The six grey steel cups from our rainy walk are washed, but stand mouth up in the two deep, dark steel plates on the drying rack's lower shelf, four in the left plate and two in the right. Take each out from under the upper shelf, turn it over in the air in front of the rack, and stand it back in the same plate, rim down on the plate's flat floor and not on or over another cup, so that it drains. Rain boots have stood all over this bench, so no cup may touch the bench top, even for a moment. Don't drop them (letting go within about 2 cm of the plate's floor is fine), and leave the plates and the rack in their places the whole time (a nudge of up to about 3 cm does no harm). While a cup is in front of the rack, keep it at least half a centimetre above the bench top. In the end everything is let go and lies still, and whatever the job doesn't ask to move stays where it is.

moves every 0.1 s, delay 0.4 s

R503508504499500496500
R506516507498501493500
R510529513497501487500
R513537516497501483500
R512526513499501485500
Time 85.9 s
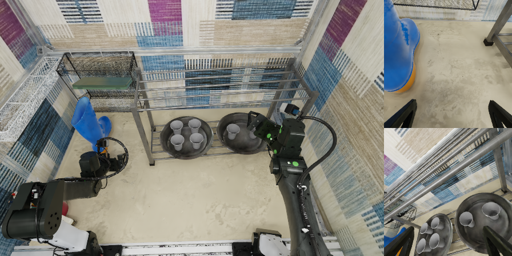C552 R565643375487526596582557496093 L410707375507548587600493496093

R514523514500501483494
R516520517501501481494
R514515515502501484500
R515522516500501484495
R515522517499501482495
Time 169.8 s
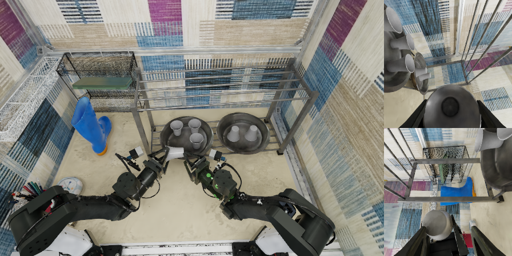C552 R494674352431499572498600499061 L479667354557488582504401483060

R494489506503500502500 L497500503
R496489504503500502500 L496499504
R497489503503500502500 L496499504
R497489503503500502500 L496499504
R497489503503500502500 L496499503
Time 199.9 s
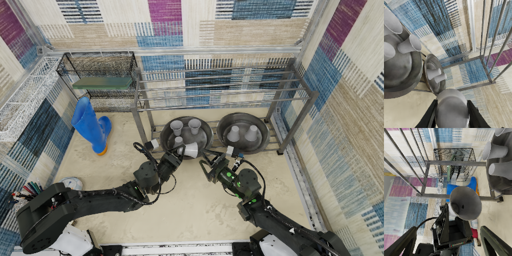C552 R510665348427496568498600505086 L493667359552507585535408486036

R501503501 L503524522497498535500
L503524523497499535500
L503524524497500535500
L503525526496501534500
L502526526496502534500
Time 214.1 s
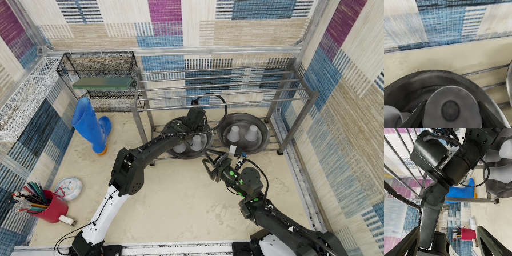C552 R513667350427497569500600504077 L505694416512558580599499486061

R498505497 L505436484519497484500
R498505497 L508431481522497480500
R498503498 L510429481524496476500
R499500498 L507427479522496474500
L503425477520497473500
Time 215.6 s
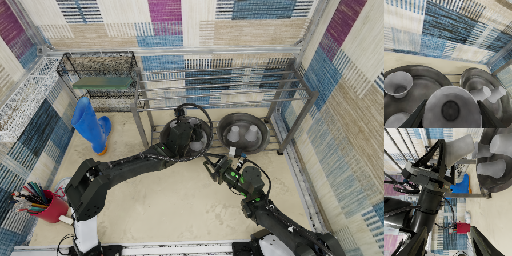C552 R513671348424503565503600500059 L502669388528532591591461485061

L489479458500501468500
L491476466501500466500
L492477471501500465500
L493477476501500464500
L493478478502501464500
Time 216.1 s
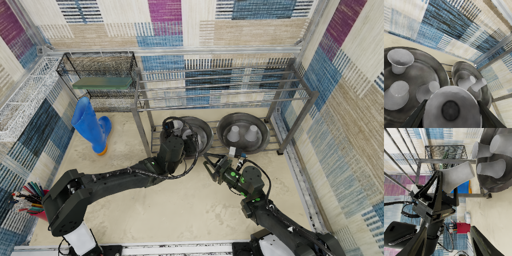C552 R513671348424503565503600500059 L499670373536529589580442487061

L493473479502501463500
L493468479503502462500
L496476482502502467500
L498485486501502473500
L499495490500502479500
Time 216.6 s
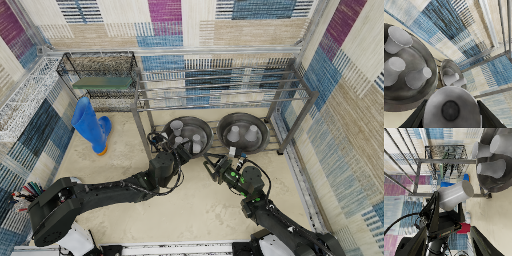C552 R513671348424503565503600500059 L496670364542519589558419490061

L500501492499502484500
L500507492499503488500
L499504489499504486500
L498499487499504482500
L499494488500504483500
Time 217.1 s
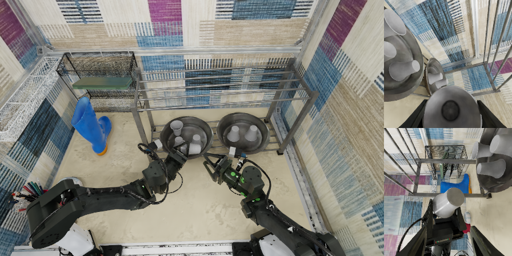C552 R513671348424503565503600500059 L495668361545507589532406491061

L499492487500504482500
L498492487500504481500
L497494486499505480500
L497495487499505481500
L498494489500505485500
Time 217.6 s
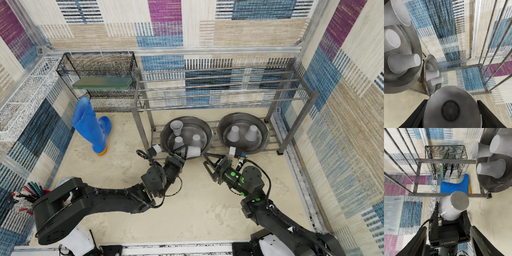C552 R513671348424503565503600500059 L495671359547503588519402494061

L499493490501504489500
L500493491501503493500
L499495492501503495500
L499497492501503497500
L499497493501502497500
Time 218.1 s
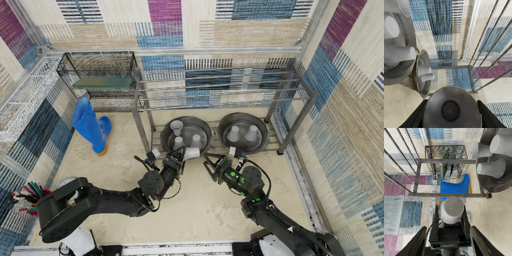C552 R513671348424503565503600500059 L494671357549497587502400495061

L499497494501502498500
L500495496
L499495498
L499495499
L499496499
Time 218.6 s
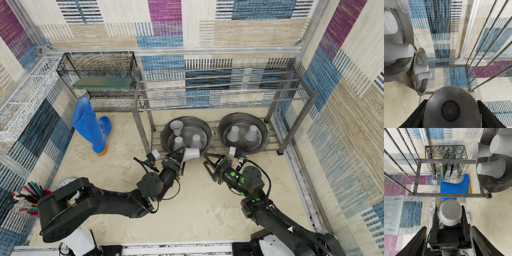C552 R513671348424503565503600500059 L494671356550495587498400495061

L499496500
L499496500
L499497500
hold
hold
hold
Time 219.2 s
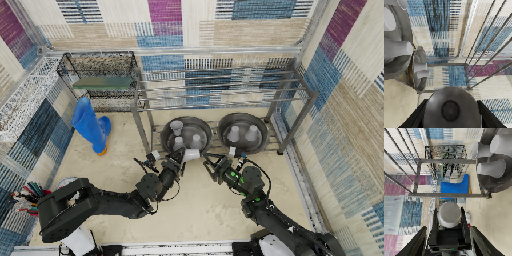C552 R513671348424503565503600500059 L494671355551494586497400495061

hold
R495500505
R490500509
R485499513
R483495514502500501500
R487490513504501502500
R490490512504501502500
R492490510503501502500
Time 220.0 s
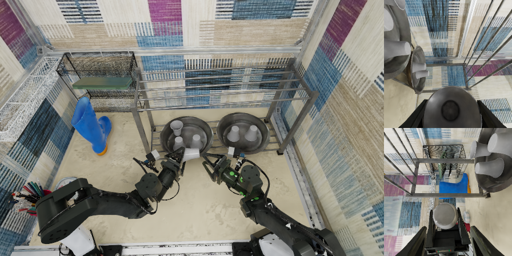C552 R513672349423504564504600498059 L494670355551493586496400494061

R492491509503501502500
R492493508
R492495508
R492495509
R492494508
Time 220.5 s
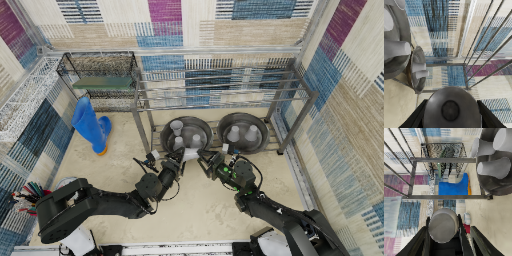C552 R507672353423504563504600498059 L494670355551493586496400494061

R494494506
R497495504
R498496503
R498496503
R498496503
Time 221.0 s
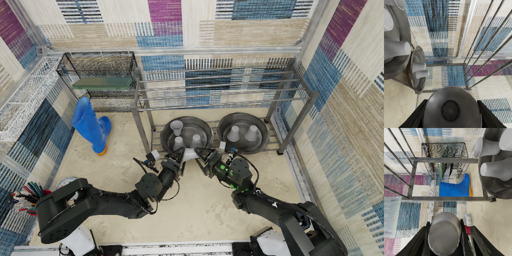C552 R505672355423503563504600499059 L494670355551493586496400494061

R498497503
R499499502
hold
hold
hold
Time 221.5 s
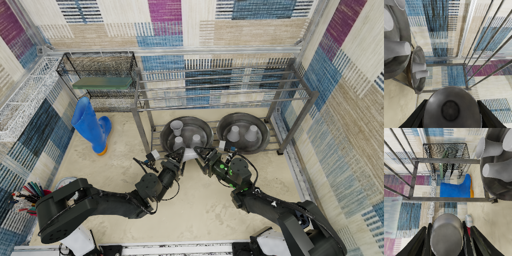C552 R504671356423502564503600500059 L494670355551493586496400494061

R499500499500499500494
R499500499499499500494
R499500499499499500488
R500500499499499500488
R500501499499499500488
R500502499499500500488
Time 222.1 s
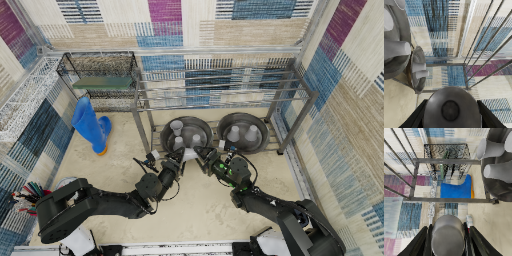C552 R504670356423502564503600501055 L494670355551493586496400494061

R500502500499500500488
R500501500500500500488
R500501499500500500494
R500501500500500500494
R500501500500500500494
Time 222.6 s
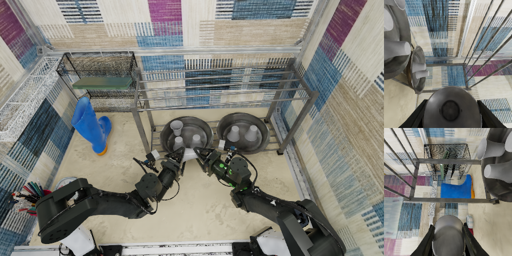C552 R504670356423502564502600500036 L494670355551493586496400494061

R500501500500500500504
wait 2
L500501500500500500526
L500501500500500500526
L500500500500500500516
hold
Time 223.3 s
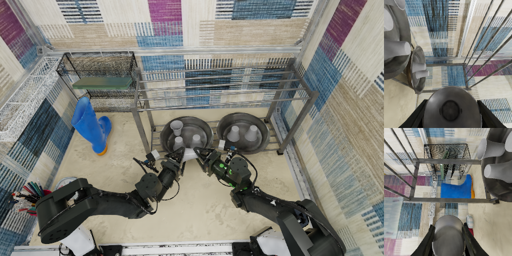C552 R504670356423502564502600500036 L494670355551493586496400494061

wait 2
L494490493501500497500
L489479485503500495500
R506490499505501498500 L484481478503500495500
R511480499509502495500 L484486474502500495500
R513483503511504489500 L485491477502499496500
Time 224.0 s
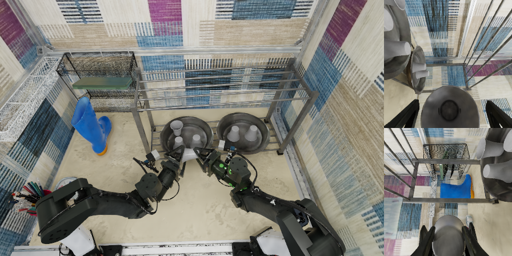C552 R504671357423502564503600500036 L494670355551493586496400494086

R511488508512505483500 L486491481502499496500
R507493513512506478500 L493504492500498500500
R506496514512507475500 L500518499498498503500
R505510518508507472500 L503518502497499504500
R503523522505506470500 L503516501498500503500
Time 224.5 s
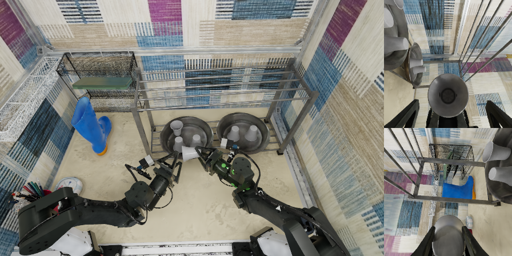C552 R506666356424500565506600507036 L489666346552490585493401492086

R503526524504506468500 L501507500
R503524524505505467500 L501505500
R504515523507504468500 L501505500
R503507524509502469500 L501504500
R502507529510502469500 L501504500
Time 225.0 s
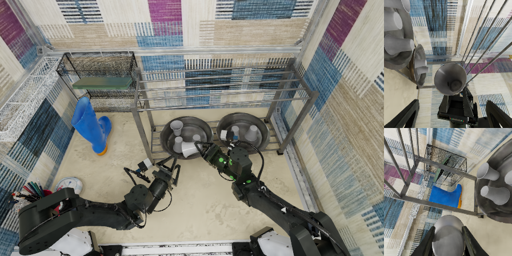C552 R507666362429512569533593518036 L488669345551492586495400494086

R501508532510502469500 L501502500
R501510538510502470500
R501508542511503472500
R502505532509502478500
R503504534509503481500
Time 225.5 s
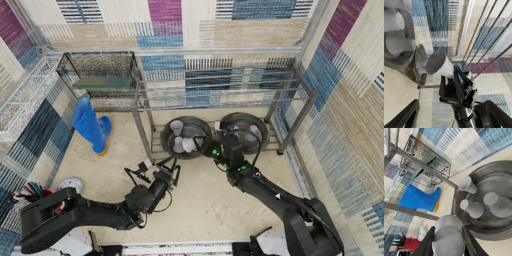C552 R507669370438528573560576523036 L488670345551493586496400494086

R503503537509503482500
R503501537509504485500
R503504540509504485500
R504503542509505485500
R505498536509504488500
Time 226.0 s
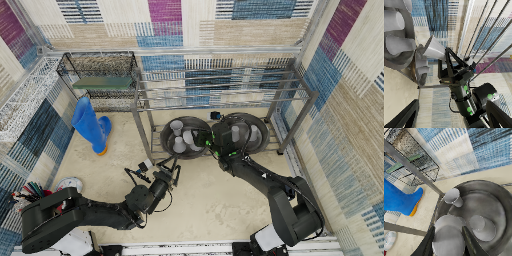C552 R505672385448536578580552529036 L488670345551493586496400494086

R507502536508505487500
R508506536507505486500
R507516538502505482500
R508526534498505479500
R509531525492504477500
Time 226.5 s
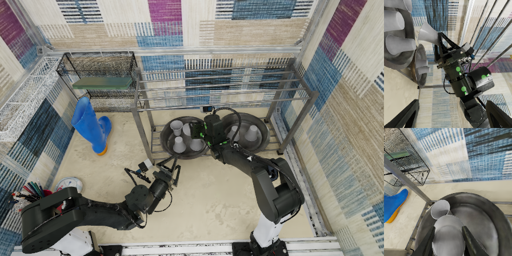C552 R503677398456538581588536531036 L488670345551493586496400494086

R508533517488503477500
R506531510485502479500
R505529506484501481500
R504530502483500484500
R502530498484500486500
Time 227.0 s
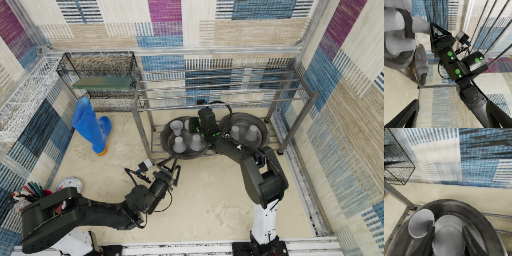C552 R503682410465543583594520528036 L488670345551493586496400494086

R502528495487500488500
R502526494489500490500
R503521495492500492500
R503517498494500494500
R503515499496500495500
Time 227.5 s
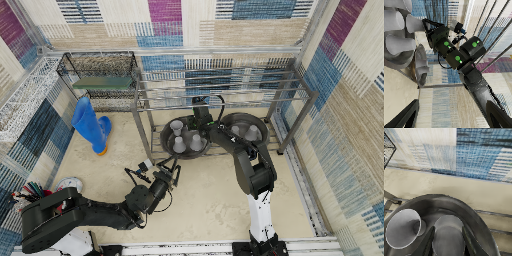C552 R503690415476561576597507525036 L488670345551493586496400494086

R502514499496500495500
R502513500497500495500
R502510500497500496500
R502507500498500496500
R501504500498500497500
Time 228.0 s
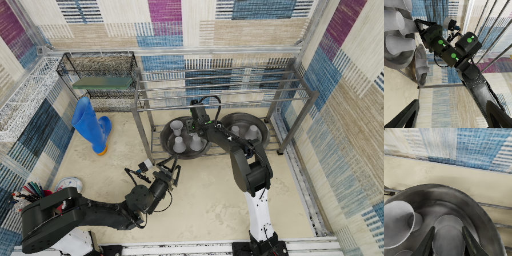C552 R503696414479567571597504525036 L488670345551493586496400494086

R501503500499500497500
R501504499499500497500
R502504499498500497500
R502504499498500497500
R501504499
R501503499
R501502499
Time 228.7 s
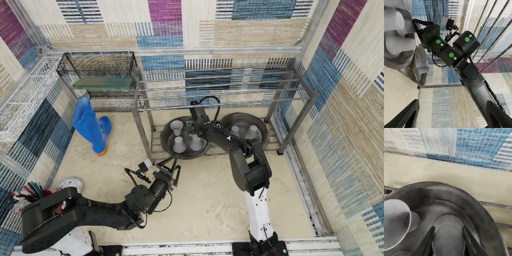C552 R503698414480568570597503525036 L488670345551493586496400494086

hold
hold
hold
hold
R500501501 L491494497501500499500
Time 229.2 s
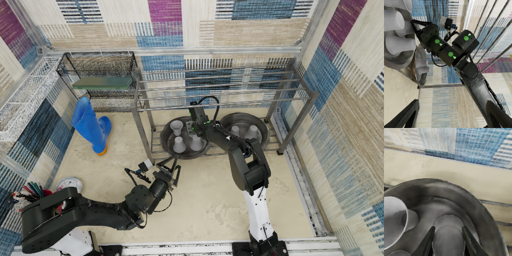C552 R503699414481570569597501525036 L488670345551493586496400494086

R500503501 L482488495502501498500
R500503501 L473495494501502499494
R500502501 L470500495501503501494
R500501501501500500527 L471506496500504502488
R500501501501500500527 L475508495500505503488
R500486500502500501517 L487509496499504503488
R500472499503500502500 L496513498498503504488
R501458498505500503500 L503519500497502505491
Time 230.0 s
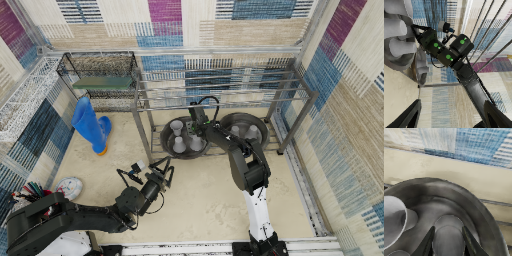C552 R503699414482570568597501525040 L481670344552492585496400494079

R501455498505500503500 L501519501497501505500
R502454496506500503500 L499513501498501504500
R503455494507500503500 L497502501
R504463493511501504500 L497499501
R505471492514501505500 L496499501
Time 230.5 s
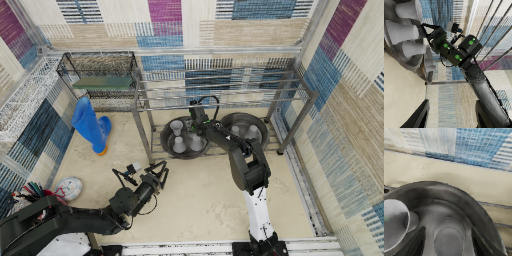C552 R503697415481569570597501525062 L477676343556498583501400496059

R500467487518502506509 L496499501
R493455484521502507509 L496499501
R491452488519502506505 L496498501
R484465491514502505509 L498498500
R482487494507503503509 L499498500
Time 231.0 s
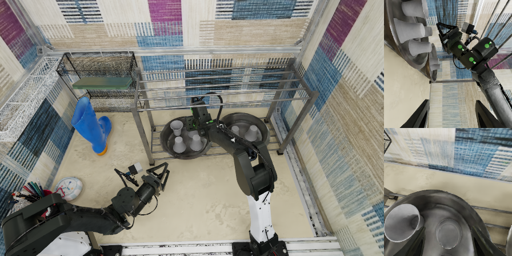C552 R504689413480562576597502524064 L478678343557500582503400498059

R480512491501504500505 L499498499
R485518491498504500500 L499499500
R483519493497504500500
R483513494497505500500
R481506495497505501500
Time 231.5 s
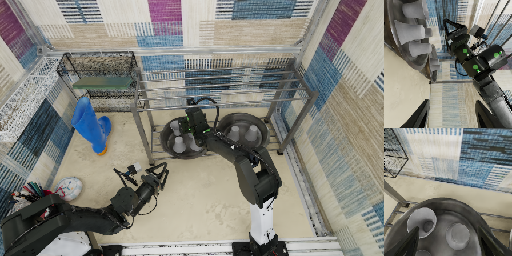C552 R497681409478549584597501525079 L477678343557500583503400498059

R483501496498504502500
R490504499497504501500
R497509502496505500500
R499512504496505500500
R498513502496504500500
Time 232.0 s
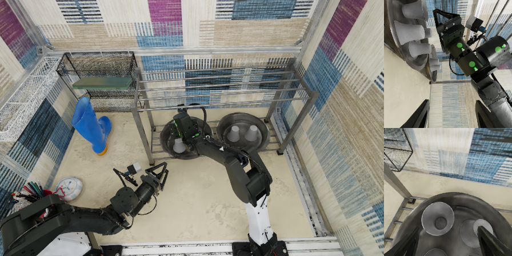C552 R489686406480551584597500523079 L477678343556500583503400497059

R497511501496503500500
R496509501496503500500
R496508501497503500500
R498508500497503500500
R499507499497502500500
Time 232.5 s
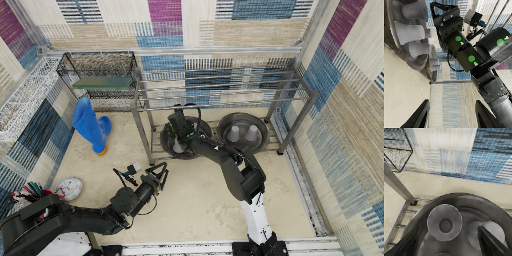C552 R485688407483552583598500520079 L477678343556500583503400497059

R501505499497502500500
R501503499498502501500
R502502498
R502503498
R502503498
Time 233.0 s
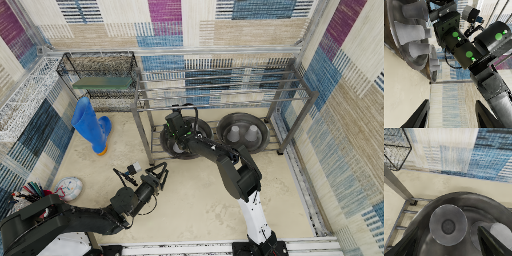C552 R483690408484554583598500519079 L477678343556500583503400497059

R501503498
R501502499
hold
hold
hold
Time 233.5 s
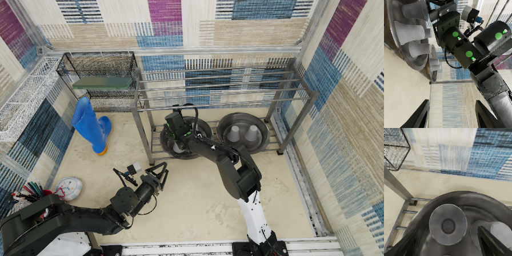C552 R483690408484554582598501518079 L477678343556500583503400497059

R499493503499501501500
R497486506498502502500
R498487511496502503500
R500494513494502503500
R502512510492501499500
R502526506490499497500
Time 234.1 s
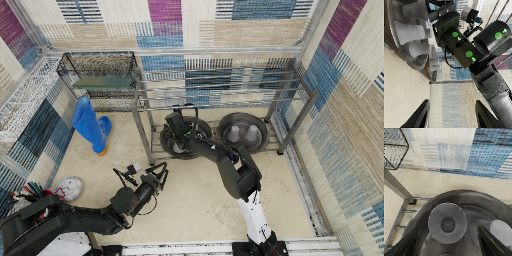C552 R484690408485555582599502517079 L477678343556500583503400497059

R504529503491498496500
R504525503493498497500
R502516504496498498500
R501509505498498500500
R500507506498498500500
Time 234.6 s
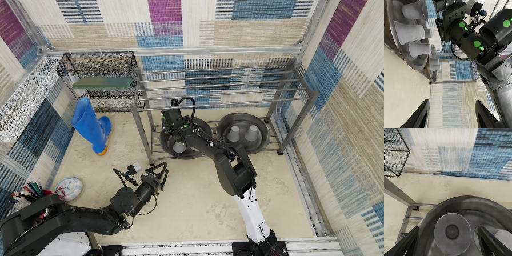C552 R481689411486559579599503515079 L477678343556500583503400497059

R500507506
R500508507498498500500
R501509507
R502507507
R502504506
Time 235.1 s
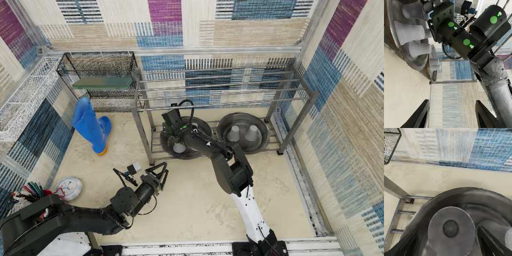C552 R481696411487564576599501516079 L477678343556500583503400497059

R502501506
R501499505
R502499505
R502499505
R502500504
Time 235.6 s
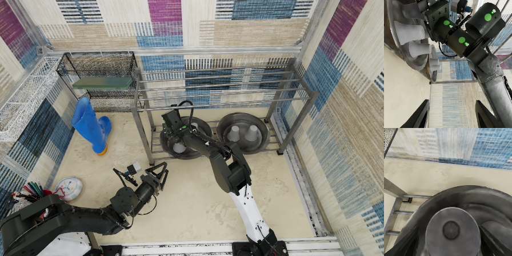C552 R481699412488565575599501516079 L477678343556500583503400497059

R501500503
hold
R498500500
hold
hold
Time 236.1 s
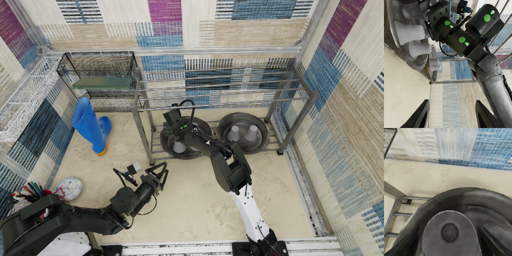C552 R482699413487565575599502516079 L477678343556500583503400497059

hold
R499499500501500500494
R499499500500500500494
R499499500500500500488
R500499500500500500488
R501500500500500499488
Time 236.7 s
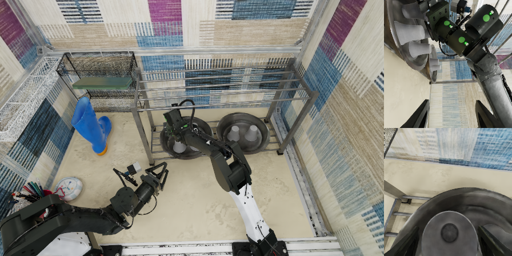C552 R482699413486565575598501517078 L477678343556500583503400497059

R501501499500500499488
R501501499500500499488
R501501500500500499494
R501501500500500499494
R501501500500500500494
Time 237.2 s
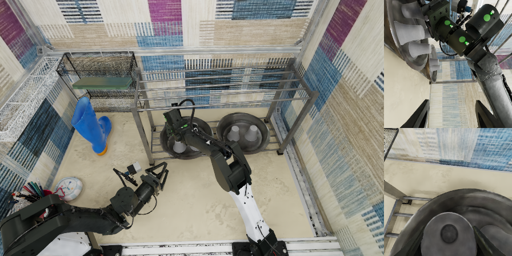C552 R482698414486565575598501517061 L477678343556500583503400497059

R501501499500500500504
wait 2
R501476499502500502500
R502451498505500503500
R501443496505500504500
R501435494506500505500
R497437491510501510500
R493446486513502513500
